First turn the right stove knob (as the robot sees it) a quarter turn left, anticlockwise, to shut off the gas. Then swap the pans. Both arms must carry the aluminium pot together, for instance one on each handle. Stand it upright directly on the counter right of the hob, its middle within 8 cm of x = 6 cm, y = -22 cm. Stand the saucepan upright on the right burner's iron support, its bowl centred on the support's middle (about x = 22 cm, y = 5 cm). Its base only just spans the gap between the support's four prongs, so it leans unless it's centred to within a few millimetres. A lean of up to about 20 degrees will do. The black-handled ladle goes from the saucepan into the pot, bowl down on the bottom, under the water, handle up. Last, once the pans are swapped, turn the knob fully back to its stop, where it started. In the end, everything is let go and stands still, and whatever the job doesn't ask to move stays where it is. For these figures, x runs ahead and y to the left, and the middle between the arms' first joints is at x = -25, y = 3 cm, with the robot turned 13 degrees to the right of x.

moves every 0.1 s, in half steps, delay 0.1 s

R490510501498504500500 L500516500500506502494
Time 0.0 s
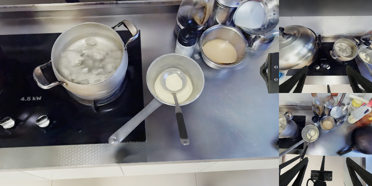C568 R569616310497587550600500507094 L420616301497552585600498505094

R478518501498508500500 L500532500499512504494
R462532501496512501491 L502558502499524508482
R453536502498518502491 L505568507503534510485
R464524501502520500495 L511550509508536513492
R461524503502526500493 L515544512512542516484
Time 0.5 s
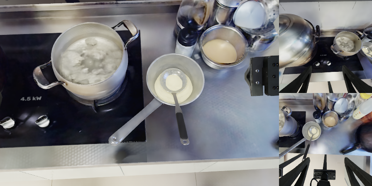C568 R561625310497590543600501505085 L418633300503560580600498498074

R459526505504530501493 L516540514516546518485
R453534504502530500500 L513546512516546516492
R453538504502534502494 L513556512514548516487
R455538506502536502494 L512560514514550516487
R455540508500536502500 L514558514514550516493
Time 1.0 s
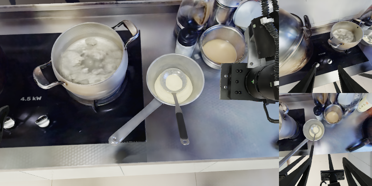C568 R550633309502592540600501493073 L418647300516560578597504477047

R452546512498534502495 L514560514516550516490
R450552514496534501495 L513562512516550516490
R452552510496534499500 L513560512518548516494
R450552510496534499495 L511562511518548516494
R449552507496534499500 L511564509518548516495
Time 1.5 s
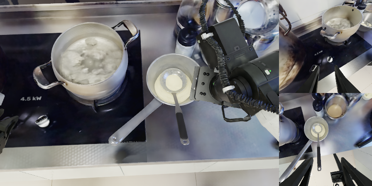C568 R538642310507594535598501478066 L419664300531562572588509454035

R451552508496532499500 L509562509516546514500
R449554505496532499500 L509564509516546514500
R449556504496532501500 L509568507517548512500
R451554502496532499500 L511568506517546512500
R449556502494532499495 L515570508517542510500
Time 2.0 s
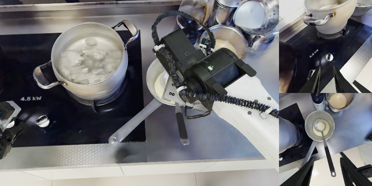C568 R525653311510595529593501464064 L418681301543565562573515434033

R445558503494532499495 L519568512517540510500
R449548505496530499500 L518560514515536508500
R445540507498528502500 L526548519516528504500
R446530509499528504500 L531532526514522502500
R449526507499524504500 L533522528512516500500
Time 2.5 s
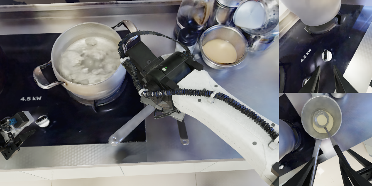C568 R515665311514597522587499450060 L420695303549566557559522423033

R459524505500520502500 L529518522509510495500
R464520501498518502500 L526516515507506493500
R470514500498516502500 L525514511503502492500
R472512500498512502500 L525512509501502492500
R476510497496510501500 L523510509499502490500
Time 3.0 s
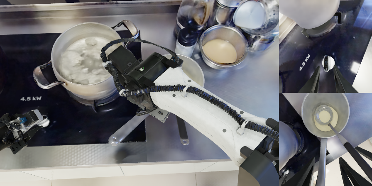C568 R508670312515597520581500442060 L423698307550565557555527421033

R478510497496508501500 L519510507499500490500
R478510495496508501500 L518512502497500492500
R478510495496506501500 L520510503497502492500
R483506494496506501500 L518508498497502492500
R487502494 L515508496495502491500
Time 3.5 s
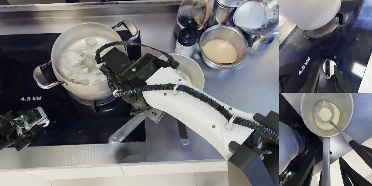C568 R506672312515597519579500439060 L424699309551564558555527421033

R491500495 L513506494495500491500
R493500495 L513506494495500491500
R493500495 L513506494495502491500
R497500494 L513506494495502493500
R501500492 L513504494497502494500
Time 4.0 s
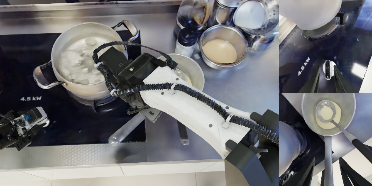C568 R504672312513597519578502438060 L424700309551563558556527422033

R505500493495500495500 L513504494497502494500
R507502493495500495500 L511504493497502496500
R507502493 L509504493
R507502493 L505504495
R507500495 L503504494498500498468
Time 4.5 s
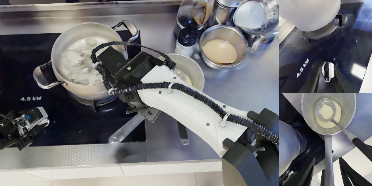C568 R504672312514597518578500437060 L425700309553563558556526421033

R504500497 L503504494498500500467
L501500496498500500486
L501502496500502502485
L501502496500502502486
L501502496
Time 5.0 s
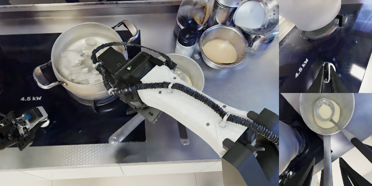C568 R504672311515597517578499437060 L425700309553562558557524421015

L501502496
L501502496500494502490
L501502496498484500490
L498502498496470499490
L498502498494460499490
L498502498492452499490
L496502498490446497490
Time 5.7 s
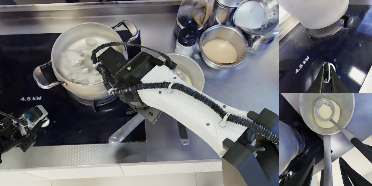C568 R504672311515597517578499437059 L425700310544562565570523432015

L496502498491444495490
L496502498491442493490
L496502498491442491490
L494502497491440491490
L494502497493440489490
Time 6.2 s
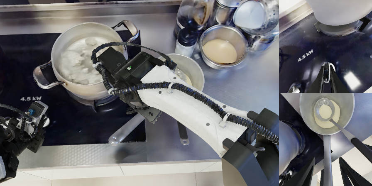C568 R504672311515597517578499437059 L425700310521564574589519458014

L494502497493440489490
L494502497496440487490
L495502495496440487490
L495502495498440488490
L495502495498440488490
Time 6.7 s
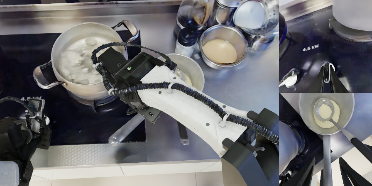C568 R504672311515597517578499437059 L424700310497565576599514492013

L493504495498442488490
L493504493498442486490
L493504493500442486490
L493504495500440488490
L493504493502440488490
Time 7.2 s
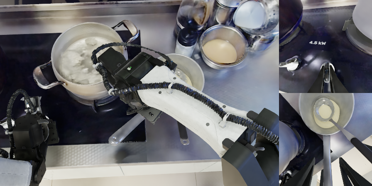C568 R505672311515597517578499437059 L424700310474565572596509527012

L493506491499440490490
L493506491501444490490
L493506491501448490490
L493506493499462494490
L495504493499478496490
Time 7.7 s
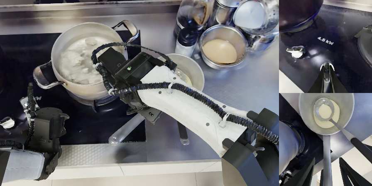C568 R505672311515597517578498437059 L424700310456565562583503556011

L495504493496488498490
L497504496496494499490
L499504496
L499504496494498503490
L499504496494500503490
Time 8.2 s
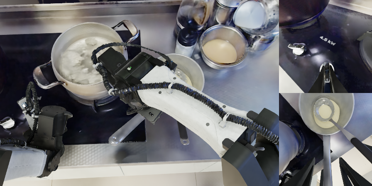C568 R505672311515597517578498437059 L424700310455565561580499560011

L499504496494500503490
L499504496494500503490
L499504496494502503490
L499504496496502503490
L498502498496504503490
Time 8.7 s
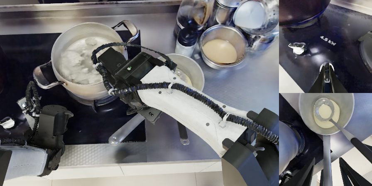C568 R505672311515597517578498437059 L424700310454565560579499561011

L498504498496504503490
R501510504 L500502498498502502490
R503522504 L500500500500500500490
R505542509502498500500
R504558515
R501562520504496502500
R500562528505496505500
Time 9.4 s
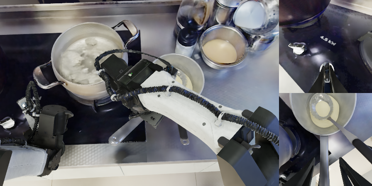C568 R506679310516597516579497438059 L424700310454565560579499561011

R500554528503498504500
R499550526
R495538520502498500492
R496534514498498500492
R501532510
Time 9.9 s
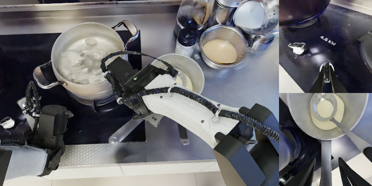C568 R506683313513597519579502438052 L424700310454565560579499561011

R501530506
R503530506497498496500
R503530506497498496500
R503526504497500496493
R504514502498500498493
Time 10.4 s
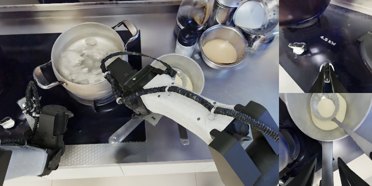C568 R506687313514597518579500439049 L424700310454565560579499561011

R500504502
hold
hold
hold
R500500500500500500460 L500500500500502500522
R500500500500500500460 L500500500500502500522
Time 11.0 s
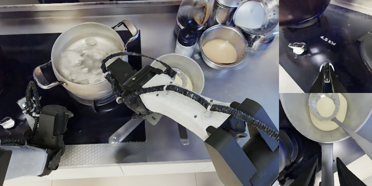C568 R506687314514597518579500439025 L424700309454566560580500561014

R500500500500500500475 L500498502502500500518
R500498500500500500475 L503494508506500497500
R500500500500500500475 L503494508506500497500
L503494506506500497500
L503494508506500497500
L503494506506500497500
R501480506504500499490 L510484497506500497500
R502460514508500497490 L516474488
R504426519512500498490 L527444475
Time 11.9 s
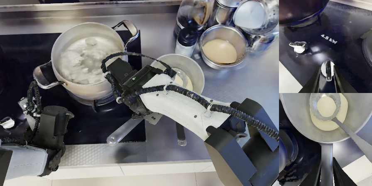C568 R506687314514597518579500439026 L425701308455567559581502559031

R503392521515500496490 L531414466504494497500
R500368512517500496490 L523378481505490493500
R499352506521498497490 L509362495503484492500
R498372482521496497490 L497368506499482494507
R495388457521492497490 L494388501495484495507
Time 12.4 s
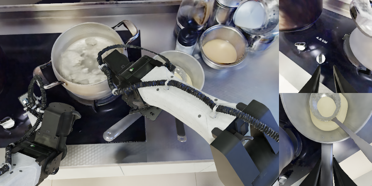C568 R505678312514598515580498440026 L433680308462568562582494557035

R491404442519492496490 L495408493491486495500
R486418436518492498490 L495416507493488489500
R491434430516492498490 L495414526498488484500
R494444425514494498490 L495414540500488482500
R487452426514494498490 L490440549498486482500
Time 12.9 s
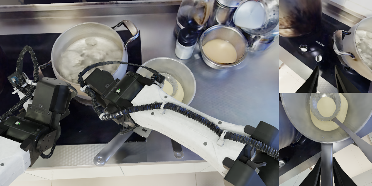C568 R498673297513598516586497449026 L435665312465575557579491560038

R479454431516496500490 L489466553496488481500
R474458436516496502490 L487484553496490481500
R471464446516496502490 L487482537502492486500
R471470460516498502490 L491476525507492491500
R475474475516500500490 L492472515509494495500
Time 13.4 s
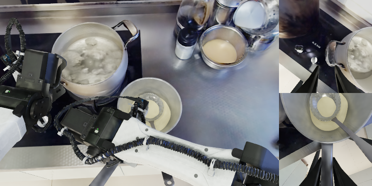C568 R490674282511598515590497456026 L435665319472582551576487563038

R477478487516502500490 L490470515510492499500
R482480500516504500490 L488468517512492502500
R479478505516504500490 L486468516512492502500
R475474509516502502490 L486472514510492501500
R472472511518502504490 L487480508508492503500
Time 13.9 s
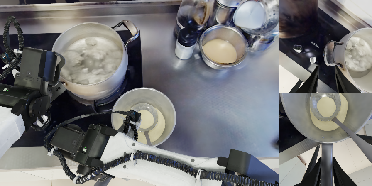C568 R487677277513598514590494457026 L435663321473581552576485564038

R472470511518502504490 L491486505506494503500
R474470511516502504490 L492492501504496502500
R474470513516502504490 L496494501
R476470513516500504490 L496494501
R480468514518502504490 L498494500
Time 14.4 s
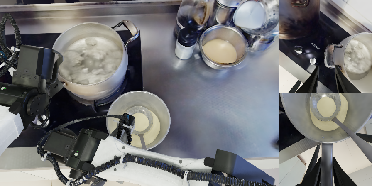C568 R484679275512598514591494458026 L434662321471580552574484565038

R484464514518502504490 L500494500
R486462516518502504490 L500496500
R488462519518502504490 L500496500
R490462519518502504490 L500496500
R490462519518502504490 L500496500
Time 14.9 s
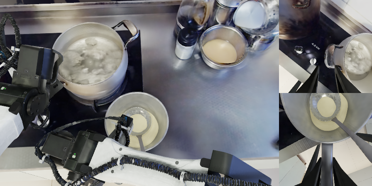C568 R482679275512598514591495458026 L434662321470580552574485565038

R494466517516502502490
R502472518514500498490
R510480517513500496490
R517486512509500495490
R515490508505500495490
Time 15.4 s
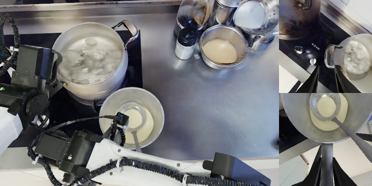C568 R480676277510598520590499457026 L434661321471580553574484565038

R510492503
R506492503
R502494502
R500494502
R498494502
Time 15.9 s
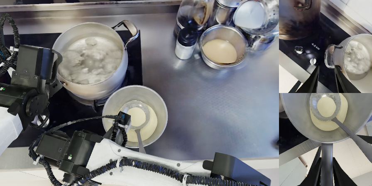C568 R482676277512597520590498457026 L434661321471580553574484565038

R498504502
R498514500501498504490
R500530500501498506490
R500546500501496506490
R500552502501496506490
R494552501501496506490
R490546503501496506490
R488542502499496506490
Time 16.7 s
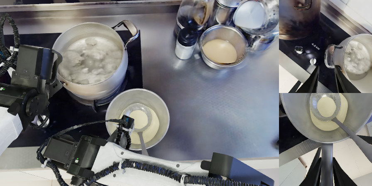C568 R483681276511597521590499457026 L434661321471580553574484565038

R490534503
R494532499
R496530498498496500535
R498530498498496500535
R499530496496496499528
